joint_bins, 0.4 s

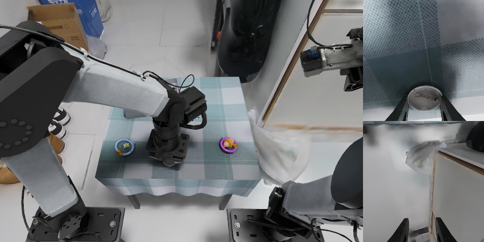R joints -28 75 87 -83 0 -115, 228 -351 269, 29 -15 -94, 95 -3 30, 36. L joints -49 100 53 -44 0 -39, 177 21 13, -1 0 -100, -18 -98 0, 42. Camera -107 -19 571, 60 1 -80, 1 -100 0

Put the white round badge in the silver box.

128 128 128 128 128 128 100 128 128 128 128 128 128 103
